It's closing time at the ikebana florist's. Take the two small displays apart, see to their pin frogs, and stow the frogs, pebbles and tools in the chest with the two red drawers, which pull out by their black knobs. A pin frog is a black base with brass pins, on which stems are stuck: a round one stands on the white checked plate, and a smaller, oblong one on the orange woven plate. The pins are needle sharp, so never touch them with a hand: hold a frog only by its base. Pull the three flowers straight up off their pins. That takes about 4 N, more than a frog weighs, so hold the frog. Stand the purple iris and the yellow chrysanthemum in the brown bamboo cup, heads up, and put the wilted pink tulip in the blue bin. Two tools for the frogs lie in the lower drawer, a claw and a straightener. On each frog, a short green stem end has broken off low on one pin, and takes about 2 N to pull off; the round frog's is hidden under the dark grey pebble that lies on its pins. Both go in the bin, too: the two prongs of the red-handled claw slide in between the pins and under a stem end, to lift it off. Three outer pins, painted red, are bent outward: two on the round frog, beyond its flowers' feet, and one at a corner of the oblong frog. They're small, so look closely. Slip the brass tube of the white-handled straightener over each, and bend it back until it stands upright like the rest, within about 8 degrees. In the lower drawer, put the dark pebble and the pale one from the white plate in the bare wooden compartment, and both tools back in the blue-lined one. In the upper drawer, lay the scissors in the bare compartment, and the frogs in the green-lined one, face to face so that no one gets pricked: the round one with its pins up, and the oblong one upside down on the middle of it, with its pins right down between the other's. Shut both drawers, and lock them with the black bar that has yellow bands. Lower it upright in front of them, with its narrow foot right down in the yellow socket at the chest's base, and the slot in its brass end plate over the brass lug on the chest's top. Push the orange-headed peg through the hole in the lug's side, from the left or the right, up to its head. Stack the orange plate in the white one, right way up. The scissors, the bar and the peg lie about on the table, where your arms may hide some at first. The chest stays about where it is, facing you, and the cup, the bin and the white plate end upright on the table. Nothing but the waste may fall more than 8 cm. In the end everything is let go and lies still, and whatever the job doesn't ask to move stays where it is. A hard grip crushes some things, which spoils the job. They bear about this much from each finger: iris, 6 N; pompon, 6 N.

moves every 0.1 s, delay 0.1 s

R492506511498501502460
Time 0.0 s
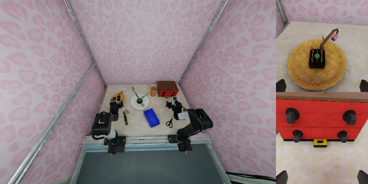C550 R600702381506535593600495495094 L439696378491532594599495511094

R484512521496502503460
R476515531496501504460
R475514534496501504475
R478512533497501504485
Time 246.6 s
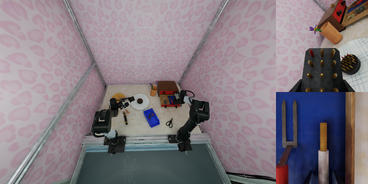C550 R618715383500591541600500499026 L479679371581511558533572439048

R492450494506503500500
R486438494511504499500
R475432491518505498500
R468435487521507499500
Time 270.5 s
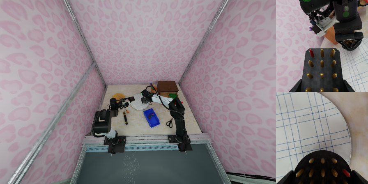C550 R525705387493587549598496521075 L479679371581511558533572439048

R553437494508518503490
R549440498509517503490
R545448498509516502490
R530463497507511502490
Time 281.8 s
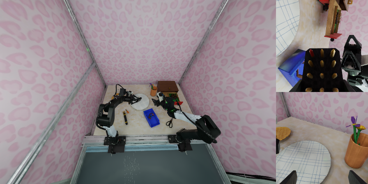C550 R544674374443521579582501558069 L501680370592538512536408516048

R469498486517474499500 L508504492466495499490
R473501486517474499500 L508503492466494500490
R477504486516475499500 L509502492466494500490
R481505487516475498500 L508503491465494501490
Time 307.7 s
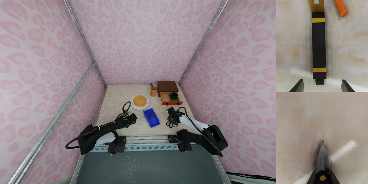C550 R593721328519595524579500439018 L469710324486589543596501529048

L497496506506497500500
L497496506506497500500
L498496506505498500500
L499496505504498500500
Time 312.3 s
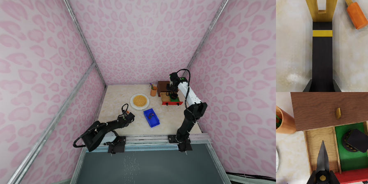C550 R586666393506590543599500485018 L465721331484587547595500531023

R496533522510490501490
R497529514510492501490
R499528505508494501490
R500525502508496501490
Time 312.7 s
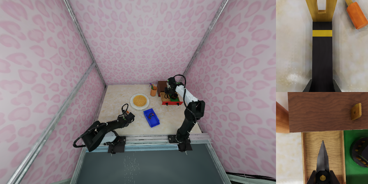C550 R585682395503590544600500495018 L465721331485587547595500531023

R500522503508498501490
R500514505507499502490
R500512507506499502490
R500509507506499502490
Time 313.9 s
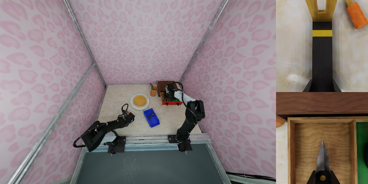C550 R586697393502589546600500497018 L465721331485587547595500531023

R500513498499500501490
R499510499
R499508500
R499508500
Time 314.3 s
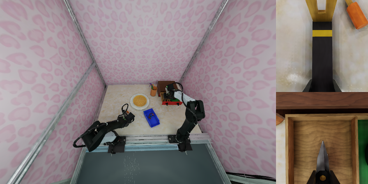C550 R586698393502589546600499497018 L465721331485587547595500531024

R499508500
R499508500
R499508500
R500507500
R500505501
R500503501
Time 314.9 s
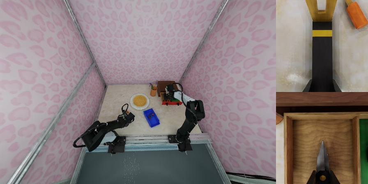C550 R586699393502589546600500497018 L465721331485587547595500531024

R501502500
hold
hold
hold
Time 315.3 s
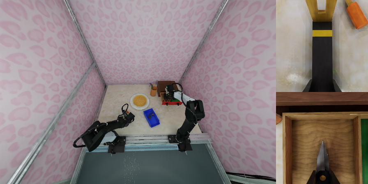C550 R586700393501589546600500497018 L465721331485587547595500531024

hold
hold
R500499500500500500514 L498495496498501502490
R500499500500500500514 L495490492495502504490
R500499500500500500511 L503479496496507501490
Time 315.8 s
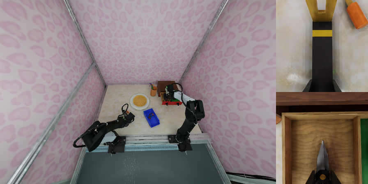C550 R586700393501589546600500497026 L465721331484587547595501531024

L513470501498512497490
R500496496499500500500 L522468508502517491490
R500492493497500499500 L525471510503520489490
R500485492497500499500 L524476509503522488490
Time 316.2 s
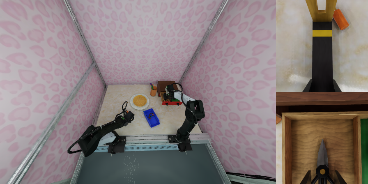C550 R586700393501589545600500497031 L467714331492587548598497521023

R499477492 L527476509504524487490
R498463491502500499500 L530475511505525486490
R497452487506500499500 L532475512506526486490
R498452486507500499500 L530477511506522487490
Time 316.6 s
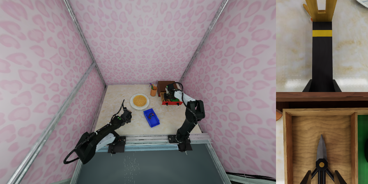C550 R587697391502590543600499497031 L471710332510587548599488502024

R498448487511501499500 L530476512507521487490
R497450486514501499500 L530474513508520486490
R496449484516501499500 L530472515509520485490
R495462472518501499500 L531470516510521485490
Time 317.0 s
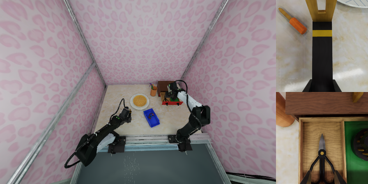C550 R586683387501585553600500497031 L476709332525586544597480486024

R494475466520501500500 L532468516511523484490
R494486466519501500500 L531469516511521485490
R495497474519502500500 L531469516510522485490
R495506482518502500500 L532469516510523484490
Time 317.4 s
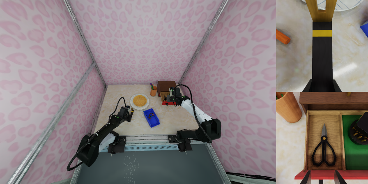C550 R584678374500576565600501499031 L480706334539583540591471470024

R497511487516502500500 L530469516511521485490
R497513491515502501500 L532468515512523483490
R496511494516502501500 L534467515512525482490
R495509501517501502500 L534466516512527481490
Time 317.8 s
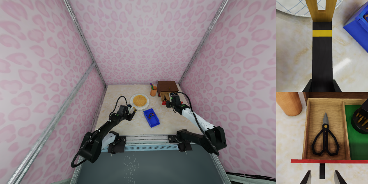C550 R584688366500571571600500500031 L485704335553578533582464455024

R495505507518501502500 L535465516513529480490
R498500517518501501500 L535465515513530479490
R499499521517501501500 L535467513513531479490
R499494527515501500500 L534468511513531479490
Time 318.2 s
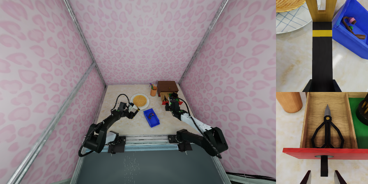C550 R583696364499564577600501500031 L491702339568570521565455438024

R499491529514501500500 L533469509513530479490
R500484535514501500500 L532470508512530478490
R502482538515501500500 L530472505510530478490
R502481542515501500500 L529474502508530478490
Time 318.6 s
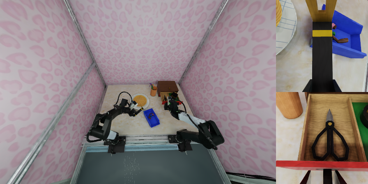C550 R583699370499560580600500500031 L499699342580559506540452422024

R500476547516500500500 L527475497506530478490
R498471550518500501500 L527477500505528479490
R497469551518499501500 L527479504505526480490
R497469550518499501500 L521480501504518483490
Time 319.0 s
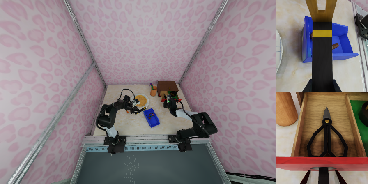C550 R584702380501556583600499499031 L505698346586549487514453413024

R497470549518499501500 L514480495502512486490
R498471549518499501500 L508480490500507489490
R498473548517499501500 L508480493499505490490
R499475543514500501500 L508481496499503491490
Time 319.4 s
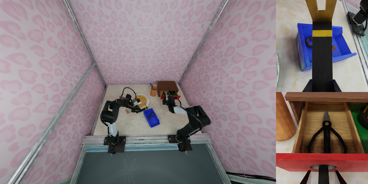C550 R584702391501551586600499499031 L508697347587545479502455411024

R498477538512500501500 L508482497499503491490
R498478533510500501500 L507484497499502492490
R499479531509500501500 L505487498499502493490
R499479524509499501500 L503492498499501495490
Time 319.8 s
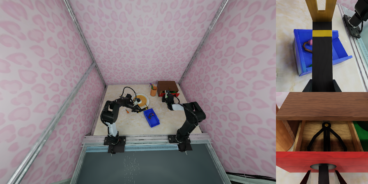C550 R584702400502548588600499499031 L509694346588541477498455411024

R499479522508499500500 L502495499
R499479521508499500500
R498479522508500500500
R499479519508500500500
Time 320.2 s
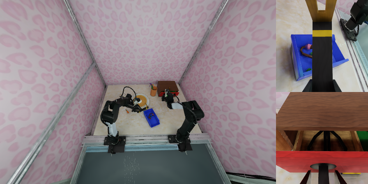C550 R584702403501547588600499499031 L510693346590537476495455411024

R499479519508500501500
R499479519508500501500
R499479521508500501500
R499479519508500500500
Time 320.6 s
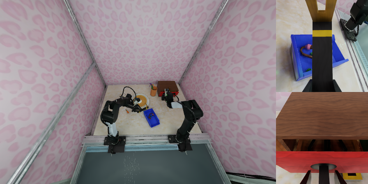C550 R584702406501546589600499499031 L510692346590537476495455411024

R499479516508500500500
R499479514507500500500
R499479513507500500500
R499480513507500500500
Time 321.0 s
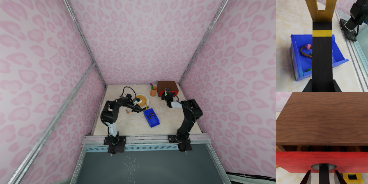C550 R584702407501546589600499499031 L510692346590537476495455411024

R499480512507500501500
R499483510506500501500
R500487507505500501500
R500491504504500500500
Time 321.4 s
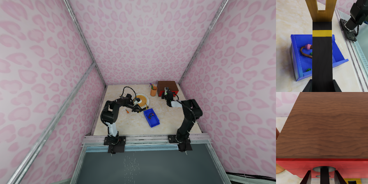C550 R584698409501543590600500499031 L510692346590537476495455411024

R500494503
R500495502
R500496502
R500496502
R500496502
R500496502
R500496502
R499495496
R498493491
R495491481502498501500
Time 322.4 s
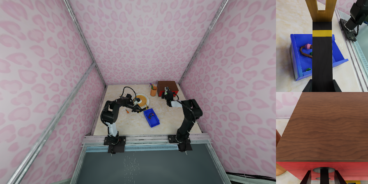C550 R584698410501542591600500499031 L510693346590537476495454411024

R492489471501497501500
R489492467498491503500
R486498468496487504500
R483507470494481506500
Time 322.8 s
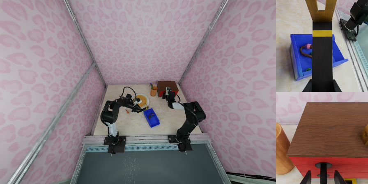C550 R583691405497536593600502502031 L510693346590537476495454411024

R484513468492477507500
R487514467492475508500
R485512465492472509500
R479511462492471510514
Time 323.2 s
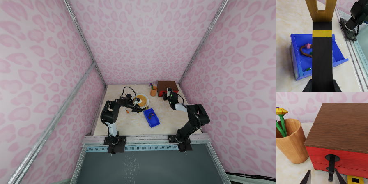C550 R582689400478535591598508521031 L510693346590538476495454411024

R475511459492470511514
R469513455491469511508
R467513452490469511500
R465513452490470511500
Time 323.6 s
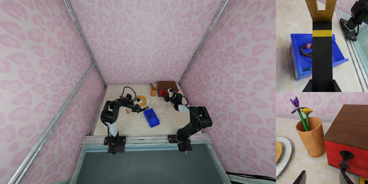C550 R578687394453530583588515545045 L510693346589538476496454411024

R465514451489471511500
R463515449488471511500
R461514447488471512500
R459512446488471512500
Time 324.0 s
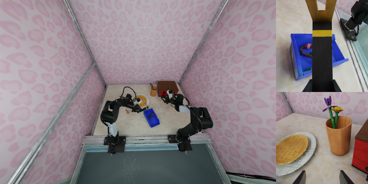C550 R570685385431525568572522566045 L510693346589538476496454411024

R457511445489471512500
R455507447490472512500
R454505449491473512500
R455506451490475511500
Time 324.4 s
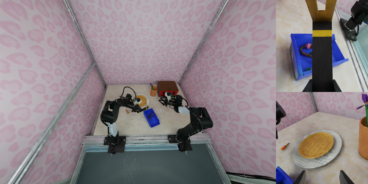C550 R559684374414518548551527582045 L510693346589538476496454411024

R457509452489478509500
R460512455487480508500
R462514456486481507500
R463515458486482506500
